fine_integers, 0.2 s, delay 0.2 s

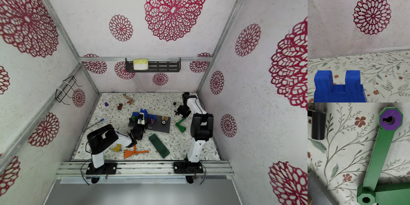R 382 -304 99, 7 8 -99, -63 -77 -11, 30. L 348 11 159, 98 -19 -1, -19 -98 -1, 61. Camera -118 -61 887, 64 -1 -77, -1 -100 0
38156,-30410,9881,-28612,10168,-625,2958,34767,1093,15949,21356,-2087,21202,6084

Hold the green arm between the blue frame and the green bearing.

36215,-30678,10468,-28063,12929,-163,3052,34751,1111,15947,21358,-2095,21205,5979
